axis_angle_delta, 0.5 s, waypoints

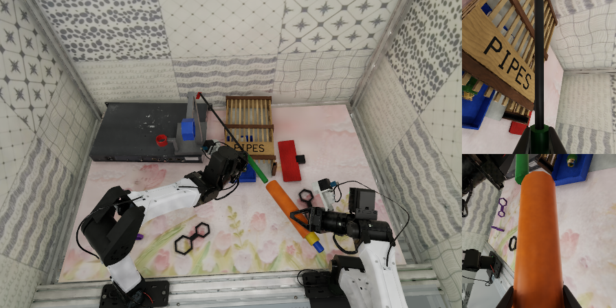R 165 -189 151, 41 79 -46, 28 -59 -76, 41. L 376 -48 166, 75 -49 -45, 22 -45 87, 17. Camera -138 5 928, 57 -1 -82, -5 -100 -2

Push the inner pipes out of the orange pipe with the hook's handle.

right position: -0.2 0.4 0.4; rotation: 0.62 -0.44 0.65 2.8; gripper: 0.0
left position: 1.8 0.8 -0.9; rotation: 0.41 -0.10 0.91 3.4; gripper: 0.0
